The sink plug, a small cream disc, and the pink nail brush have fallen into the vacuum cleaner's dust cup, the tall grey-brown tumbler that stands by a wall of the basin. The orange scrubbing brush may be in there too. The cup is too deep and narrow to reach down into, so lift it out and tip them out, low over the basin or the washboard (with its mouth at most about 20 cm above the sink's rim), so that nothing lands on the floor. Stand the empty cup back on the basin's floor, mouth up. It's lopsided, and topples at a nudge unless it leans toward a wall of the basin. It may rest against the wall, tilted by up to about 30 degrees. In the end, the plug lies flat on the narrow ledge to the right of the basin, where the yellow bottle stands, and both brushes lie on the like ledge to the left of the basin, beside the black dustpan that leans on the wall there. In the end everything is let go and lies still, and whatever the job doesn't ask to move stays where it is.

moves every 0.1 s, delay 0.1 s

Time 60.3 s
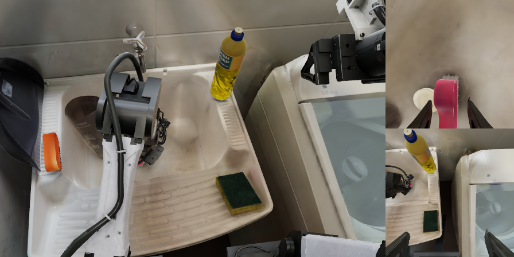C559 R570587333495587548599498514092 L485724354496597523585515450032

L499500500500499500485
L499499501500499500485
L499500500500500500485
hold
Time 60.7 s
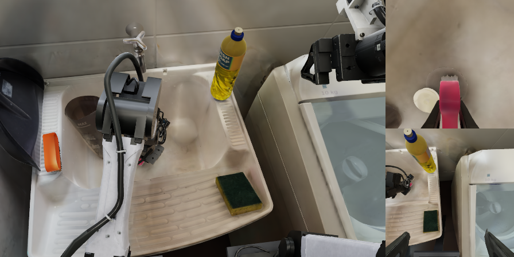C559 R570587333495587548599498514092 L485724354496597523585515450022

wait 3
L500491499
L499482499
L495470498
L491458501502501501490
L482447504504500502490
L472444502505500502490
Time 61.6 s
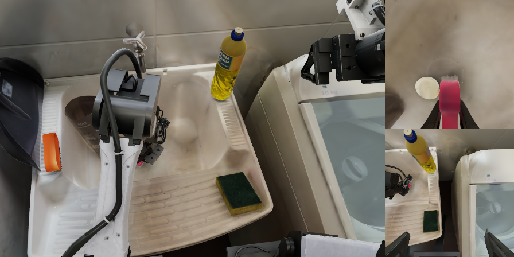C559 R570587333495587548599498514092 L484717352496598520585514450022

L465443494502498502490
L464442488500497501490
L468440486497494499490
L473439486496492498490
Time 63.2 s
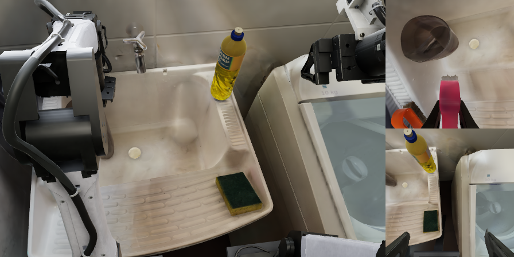C559 R570587333495587548599498514092 L453654351489599504599511506022

L454480490509488511490
L455483489505492508490
L456488493504495506490
L458491497503498505490
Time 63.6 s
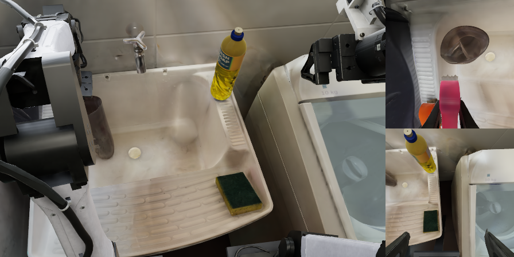C559 R570587333495587548599498514092 L440650350480597511596518520022

L465498500502501504490
L470505505502502504490
L480508505501502503490
L486514502
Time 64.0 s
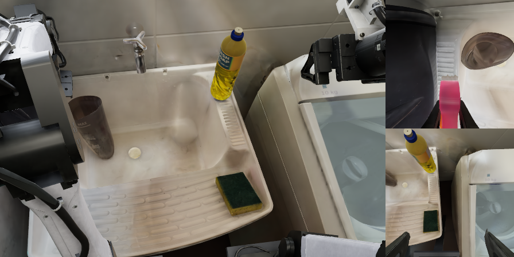C559 R570587333495587548599498514092 L430650350477596513595520523021

L489513503
L490514501
L493513497
L495514495
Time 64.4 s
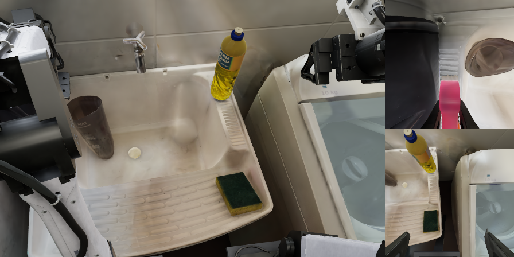C559 R570587333495587548599498514092 L427653352476596515595520522021

L496514494
L496516493
L496518493497501500490
L497515493
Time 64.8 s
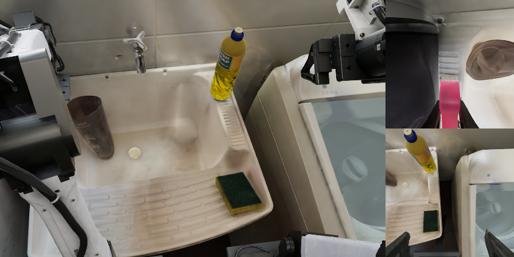C559 R570587333495587548599498514092 L427656353476596515595521522021

L498514492
L498513493
L497512493
L498510493
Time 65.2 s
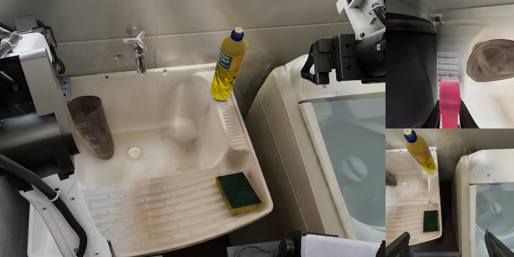C559 R570587333495587548599498514092 L426658353476596515595521522022

L498509493
L498508493
L498508493
L498508493
L498506494
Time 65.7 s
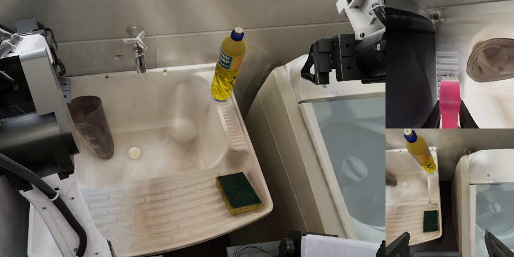C559 R570587333495587548599498514092 L426659352476596514595521522022

L498504497
L498502499
hold
hold
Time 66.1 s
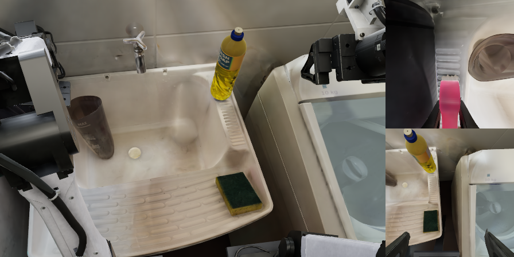C559 R570587333495587548599498514092 L426660351476596513596521521022

hold
hold
R492512502500499500472 L500499500500500500515
R484523504499499500472 L500499500500500500515
R477534503498499500487 L500499500500500500512
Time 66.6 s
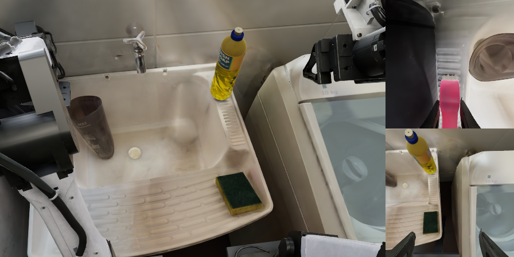C559 R568589334494587549599498516071 L426660351476596513595521521029

R477535502498500500500
R478534501 L500498500
R478534501498502500500 L501495499
R478534501 L501492499
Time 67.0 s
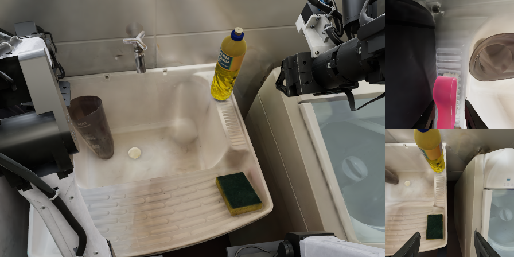C559 R559601336492588547598498520064 L426660351476596513595521521036

R479535501498502500500 L501490499
R487523499 L501489500
R487523500 L501482501
R484527503500501500500 L501475502
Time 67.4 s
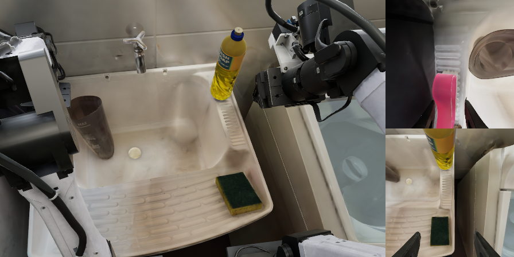C559 R552611337491589545598499521064 L426661350477597511596521520036

R479535502 L501468504503500501500
R487527500497501499500 L499467509505500502500
R486529501496502499500 L499462510507500503500
R483532504498501499500 L501458508507500503500
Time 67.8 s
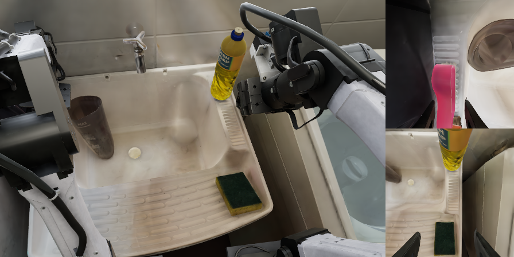C559 R546619338490588546597499523064 L427659348478597507596520520036

R478540503497501498500 L503454506508500503500
R487531500496501498500 L502458509508500503500
R488530500496502498500 L505462504509500502500
R484531503 L509466499508500501500
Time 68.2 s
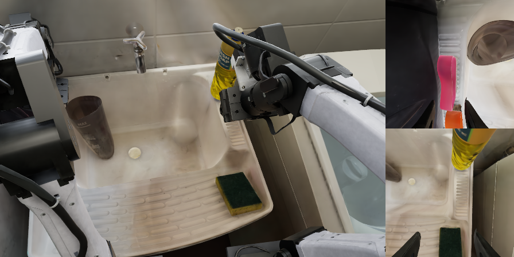C559 R539628340490589544597499524064 L428653347478597509596520520036

R478539503497500499500 L513468493508501501500
R487532499496501498500 L512475495507501500500
R488531499497501498500 L515477490507501499500
R484531502 L519477486508501498500
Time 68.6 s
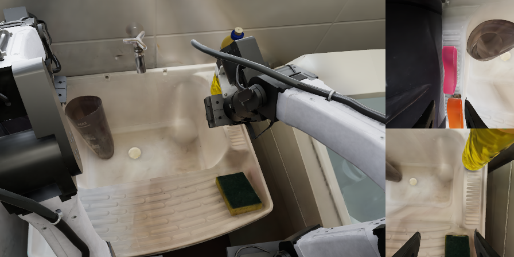C559 R532638342489590543597499526064 L429647344476596512596521521036

R479539502497500498500 L523474481510502497500
R488532498496501498500 L518475490510502498500
R488531499497501498500 L520475488510502497500
R484532502498501498500 L523476482510503496500
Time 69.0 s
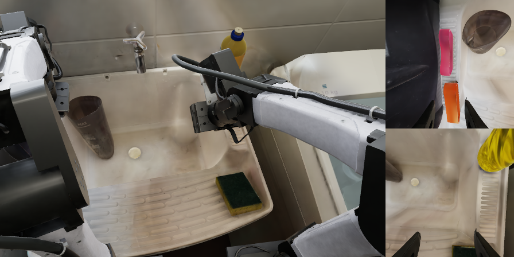C559 R526647344489590542596500527064 L433643337477596517596520521036

R479539502497500498500 L527472475510503495500
R488531499497500498500 L520474486510503496500
R488528500 L520475484510503495500
R484530502499500498500 L523479476508503494500
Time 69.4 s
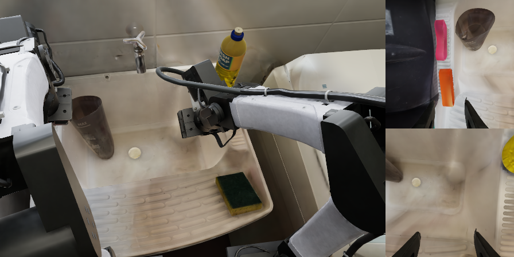C559 R519656345488591541596500528064 L438637330479595525596516521036

R479540501497500497500 L527476470509504493500
R486530500497500498500 L521478481509503495500
R483524506 L521479481509504495500
R478522511501501501500 L524481476507504494500
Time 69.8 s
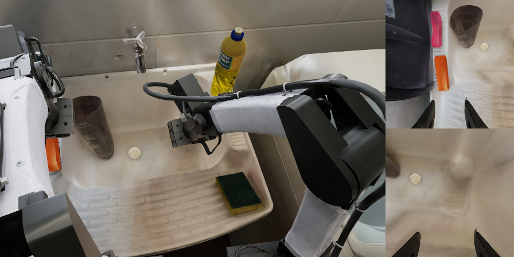C559 R514668344489592537595499530064 L444631322483593531597511521036

R473530510500500500500 L527477470508504493500
R482524505 L521480482509504495500
R482523506500500499500 L518484486508504495500
R478524510 L519487485506504495500
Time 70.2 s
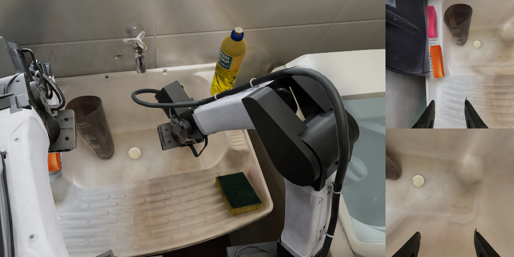C559 R508677346489593536595499531064 L449625313486592537598507520036

R472531511501499500500 L521485481506503495500
R482524506 L517486488507503496500
R482524506 L512491495505503497500
R478526509500500500500 L509497498503503496500
